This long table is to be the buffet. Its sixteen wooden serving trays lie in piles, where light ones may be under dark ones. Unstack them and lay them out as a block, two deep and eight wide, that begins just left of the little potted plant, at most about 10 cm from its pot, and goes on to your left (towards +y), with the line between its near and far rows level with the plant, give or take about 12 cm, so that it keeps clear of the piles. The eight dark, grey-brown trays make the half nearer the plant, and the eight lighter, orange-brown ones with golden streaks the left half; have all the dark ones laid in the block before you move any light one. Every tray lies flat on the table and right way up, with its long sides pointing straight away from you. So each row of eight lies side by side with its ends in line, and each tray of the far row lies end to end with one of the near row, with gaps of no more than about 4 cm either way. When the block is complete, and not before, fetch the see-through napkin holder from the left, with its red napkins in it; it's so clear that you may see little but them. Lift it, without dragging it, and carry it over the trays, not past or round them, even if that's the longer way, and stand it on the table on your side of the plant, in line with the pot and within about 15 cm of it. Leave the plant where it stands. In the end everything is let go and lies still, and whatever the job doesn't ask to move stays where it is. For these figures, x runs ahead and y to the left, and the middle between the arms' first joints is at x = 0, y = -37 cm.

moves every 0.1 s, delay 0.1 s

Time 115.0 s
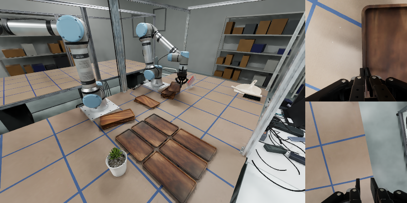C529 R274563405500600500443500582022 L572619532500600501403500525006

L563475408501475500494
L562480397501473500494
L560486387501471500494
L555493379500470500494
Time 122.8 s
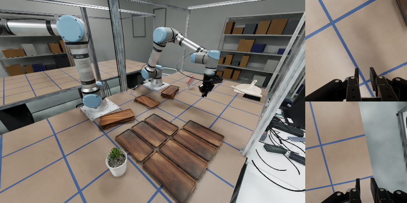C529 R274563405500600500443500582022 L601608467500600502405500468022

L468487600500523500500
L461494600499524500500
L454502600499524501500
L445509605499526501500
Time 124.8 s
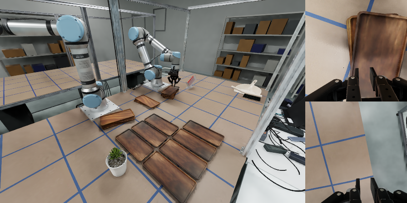C529 R274563405500600500443500582022 L553622546500600500408500539022

hold
L504503497500503500500
L506507494500506500500
L509511491500509500500
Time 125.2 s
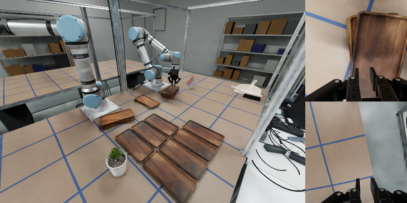C529 R274563405500600500443500582022 L554622546500600500408500540022

L510513489500511500500
L510515489500511500500
L510516490500511500500
L507513492500508500500
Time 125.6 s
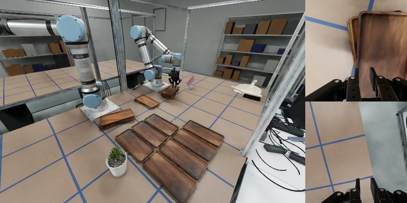C529 R274563405500600500443500582022 L556626544500600500412500547022

L506514494500506500500
L504514496500504500500
L503513497500503500500
L501514498
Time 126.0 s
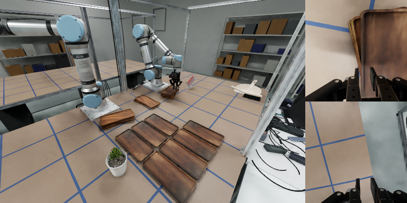C529 R274563405500600500443500582022 L558629542500600500415500552022

L500514499
L500512499
L500510500
L500509500
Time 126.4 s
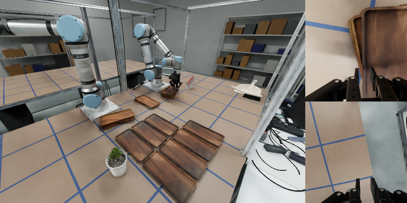C529 R274563405500600500443500582022 L558632542500600500416500554022

L499507500
L499506500
L499504500500500500478
L500503500500500500478
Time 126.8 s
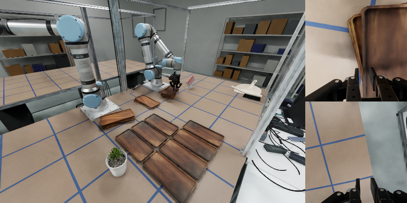C529 R274563405500600500443500582022 L558634542500600500416500554022

L500502500500500500478
hold
L500499500500500500488
L500497500500500500494
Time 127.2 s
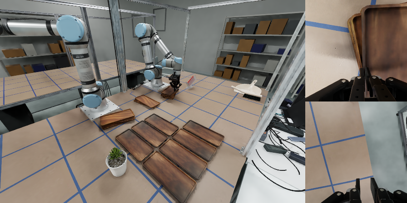C529 R274563405500600500443500582022 L558634542500600500416500554006

L499491500500500500494
L499485500500500500494
L500480499
L501483499
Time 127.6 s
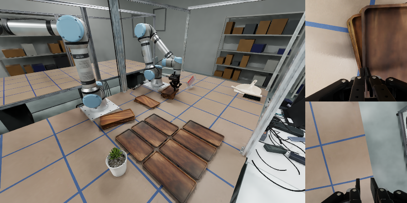C529 R274563405500600500443500582022 L558633542500600500416500554006

L501487499
L501492499
L500495499
L500497499
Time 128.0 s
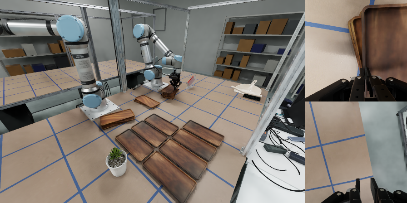C529 R274563405500600500443500582022 L558630542500600500416500554006

L500498499
hold
hold
hold
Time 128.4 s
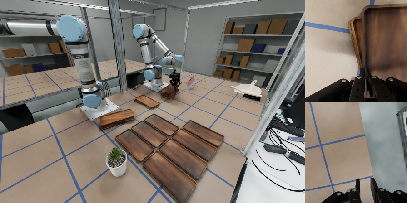C529 R274563405500600500443500582022 L558629542500600500416500554006

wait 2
L501500500
L502499497500498500494
L504498493500496500494
L506496488500492500494
L508495482501489500494
L510493476501486500494
L511493470501483500494
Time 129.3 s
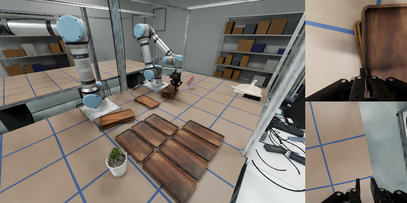C529 R274563405500600500443500582022 L559628539500600500413500549006

L512492464501480500494
L512492459501478500494
L512493453501476500494
L511494447501474500494
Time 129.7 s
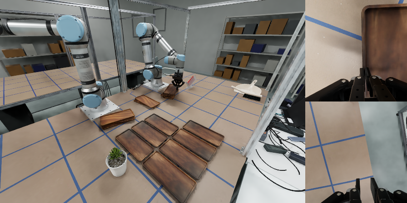C529 R274563405500600500443500582022 L562626531500600501406500534006

L510496442501472500494
L508498437501470500494
L505500433500469500494
L502502429500469499494
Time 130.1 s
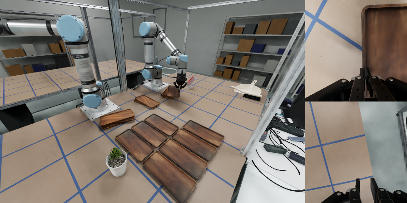C529 R274563405500600500443500582022 L565625517500600502401499512006

L498505427500468499494
L494507425500468499494
L490510424500468500494
L486512424500468500494
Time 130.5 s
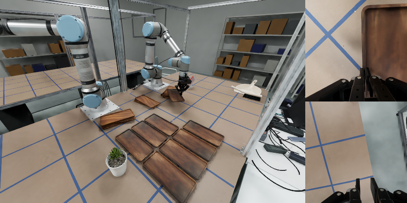C529 R274563405500600500443500582022 L565625500500600502401500485006

L482514424500469500494
L479516426500470499494
L476518429500471499494
L474519433499472499494
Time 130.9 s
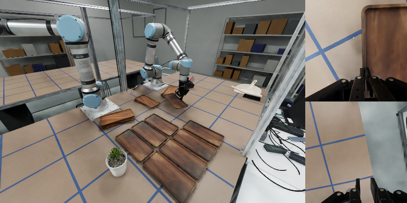C529 R274563405500600500443500582022 L561628482499600502408500460006

L473519438499474500494
L473519443499476500494
L473518449499479500494
L475517456499481500494
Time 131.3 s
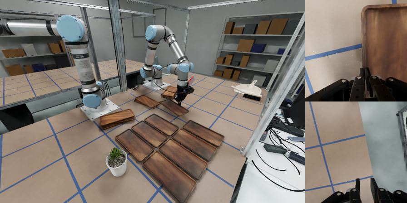C529 R274563405500600500443500582022 L555633466500600501419500441006

L478515463499484500494
L482512471500488500494
L487509480500491500494
L492506487500495500494
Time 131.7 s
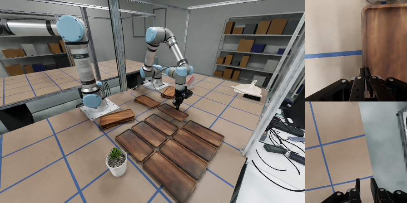C529 R274563405500600500443500582022 L550636457500600500428500430006

L495504493500497500494
L497503497
L499502499
hold
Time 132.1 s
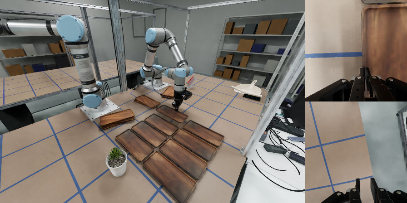C529 R274563405500600500443500582022 L549637455500600500431500428006

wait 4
L500505500
L500509500
L500510500
L500512501
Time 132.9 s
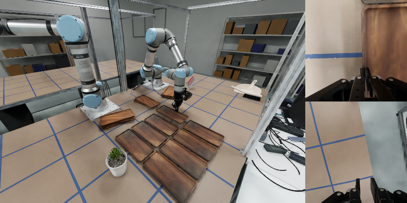C529 R274563405500600500443500582022 L549638454500600500431500428006

L500512501
L500511501
L500510501
L500509501
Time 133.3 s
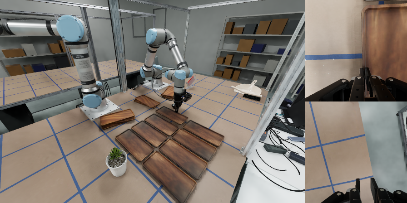C529 R274563405500600500443500582022 L549641454500600500431500428006

L500507501
L500506501
L500504501500500500516
L500503501500500500516
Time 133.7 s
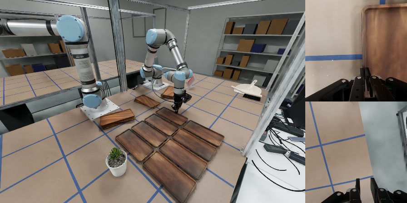C529 R274563405500600500443500582022 L549643454500600500431500428006

L500502501500500500516
L500502501500500500516
L500499501501500500510
L500497500
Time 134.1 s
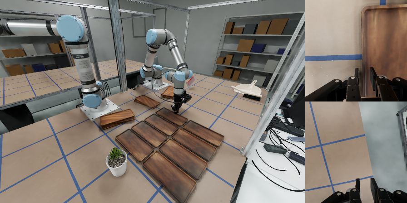C529 R274563405500600500443500582022 L548643454500600500431500428022

L500491500
L500484499
L500479499
L500481499
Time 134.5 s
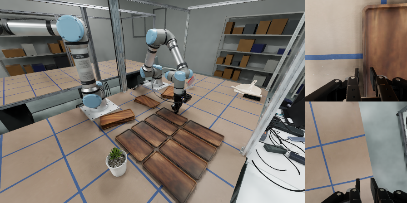C529 R274563405500600500443500582022 L549642455500600501431500428022

L500485499
L500490499
L500494499
L500496499
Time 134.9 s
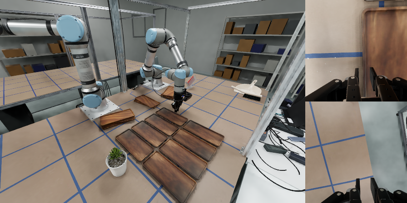C529 R274563405500600500443500582022 L549639455500600501431500428022

L500496499
L500497499
L500498499
hold
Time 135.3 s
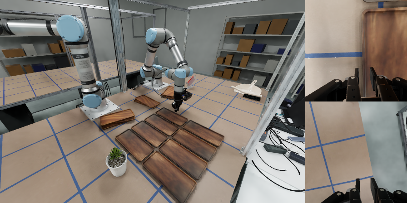C529 R274563405500600500443500582022 L549638455500600501431500428022

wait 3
L497500498500502500500
L489498491500507500500
L477495481500515500500
L462492470500525500500
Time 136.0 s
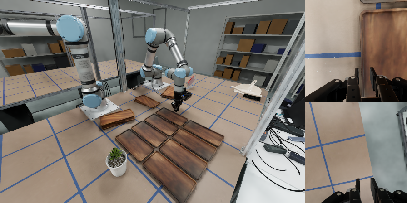C529 R274563405500600500443500582022 L548637454500600500430500429022

L444490459500535500500
L426486450501544501500
L408483445501552501500
L391480442501559501500
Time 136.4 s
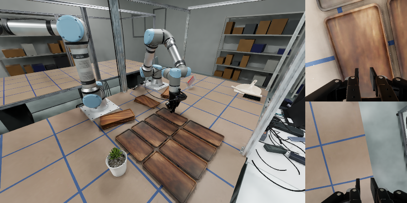C529 R274563405500600500443500582022 L536635444500600500414500450022

L376478444501565500500
L401483458500551500500
L392482462500553500500
L383480468500556500500
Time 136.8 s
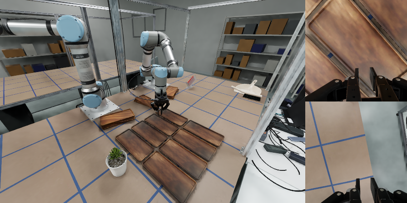C529 R274563405500600500443500582022 L510629431500600501400500496022

L368478471500561500500
L393483480500549500500
L388482485500550500500
L386482492500550500500
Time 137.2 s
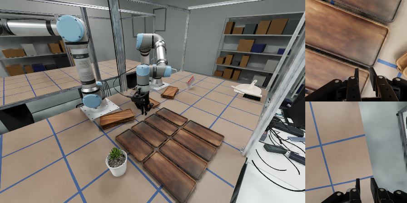C529 R274563405500600500443500582022 L482624423500600500409500541022

L380481497501552500500
L381482502500552500500
L391484507500547500500
L408487509500539501500
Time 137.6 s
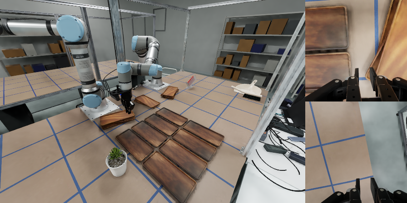C529 R274563405500600500443500582022 L455619421501600500433500575022

L432491508500529501500
L456495506501519500500
L475498504501511500500
L487501503501506500500
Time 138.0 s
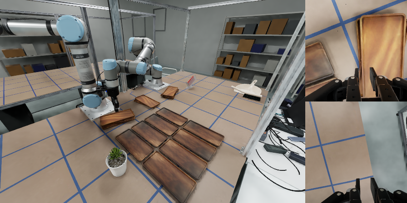C529 R274563405500600500443500582022 L437616423500600500456500590022

L494502502
L497502501
L499502500
L499502500
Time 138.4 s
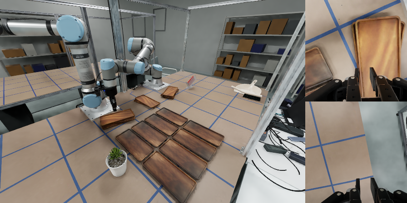C529 R274563405500600500443500582022 L434616423500600500459500591022

hold
hold
hold
hold
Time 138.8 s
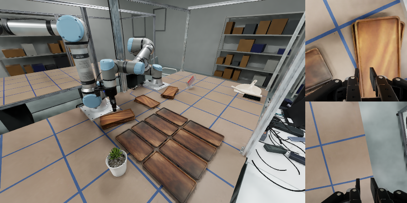C529 R274563405500600500443500582022 L434616423500600501459499591022

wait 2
L502506499500498500500
L503512499
L503512499
L504516499500497500500
L504518498500497500500
L503515499500497500500
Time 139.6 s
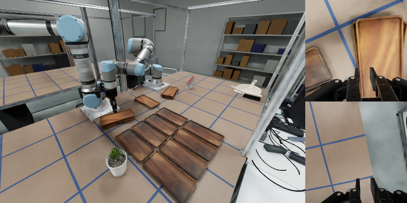C529 R274563405500600500443500582022 L434619423500600500458500591022

L503518499500497500500
L503520499500497500500
L503516499
L503518499
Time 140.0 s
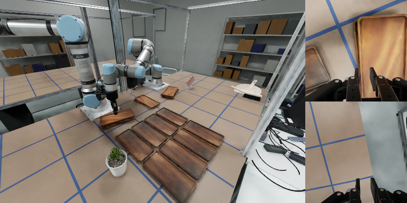C529 R274563405500600500443500582022 L435623422500600500456500590022

L503519499500498500500
L502516499
L502518499
L502519499
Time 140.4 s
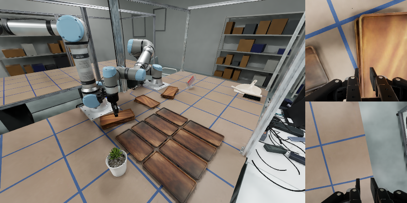C529 R274563405500600500443500582022 L435627422500600500454500589022

L502516500
L502517500
L501517500
L501517500500499500500
